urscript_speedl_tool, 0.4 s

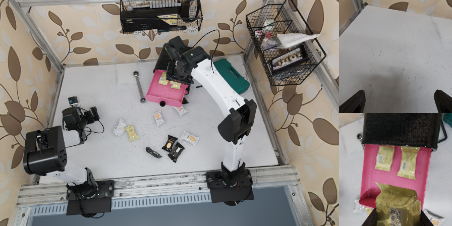R 18 701 580, -18 89 43, 96 25 -11, 40. L -436 899 534, -13 52 85, 97 -11 21, 90. Camera 969, -1 87 50, 100 1 0

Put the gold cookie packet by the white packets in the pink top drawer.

speedl(in_tool([0.005, -0.090, 0.143, 0.11, -0.09, 0.23]), a=5) # right
rq_move(153) # right
speedl(in_tool([0.000, 0.000, 0.000, 0.00, 0.00, 0.00]), a=5) # left
rq_move(0) # left
